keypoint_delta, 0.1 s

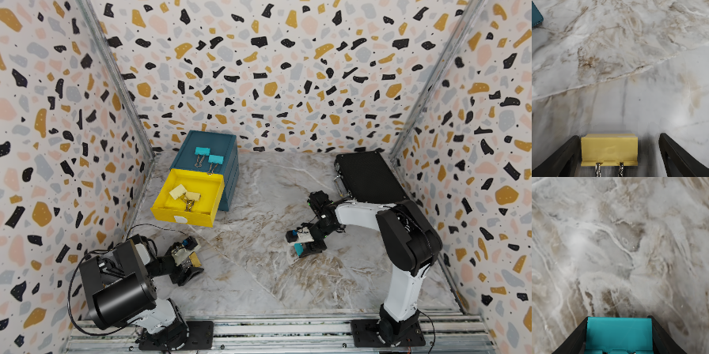R 142 860 411, -51 84 -17, -31 0 95, 49. L -216 855 360, 64 65 40, 55 -2 -84, 74. Camera 874, 2 75 66, 100 -3 0

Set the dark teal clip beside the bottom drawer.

R499509495493503539519504458 L499503503502500497498498505
